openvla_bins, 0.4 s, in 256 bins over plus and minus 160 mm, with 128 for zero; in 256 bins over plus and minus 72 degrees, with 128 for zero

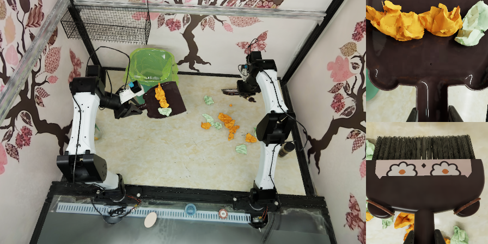R 297 -136 1026, -5 31 95, 100 -6 7, 21. L -179 -53 819, 68 19 71, 29 82 -49, 29. Camera 983, 2 -51 -86

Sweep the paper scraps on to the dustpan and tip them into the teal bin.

128 129 130 128 128 128 0 128 127 129 128 127 127 0
